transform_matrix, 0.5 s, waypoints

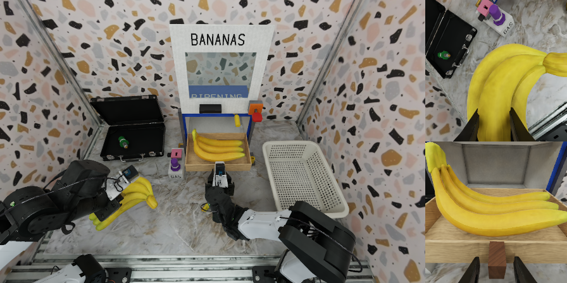R 325 -94 147, 98 1 -19, 1 -100 1, 40. L 195 213 252, 57 -11 -82, -66 -65 -38, 31. Camera -60 -57 795, 64 -2 -77, -1 -100 1
right matrix: 0.185 0.010 0.983 0.325 0.008 -1.000 0.009 -0.094 0.983 0.007 -0.185 0.147; gripper: 0.040
left matrix: 0.487 -0.663 0.569 0.195 -0.756 -0.646 -0.106 0.213 0.438 -0.379 -0.816 0.252; gripper: 0.031

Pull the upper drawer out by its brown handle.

right matrix: 0.185 0.014 0.983 0.299 0.013 -1.000 0.012 -0.096 0.983 0.010 -0.185 0.168
left matrix: 0.486 -0.662 0.570 0.195 -0.756 -0.646 -0.107 0.213 0.439 -0.379 -0.815 0.252; gripper: 0.000
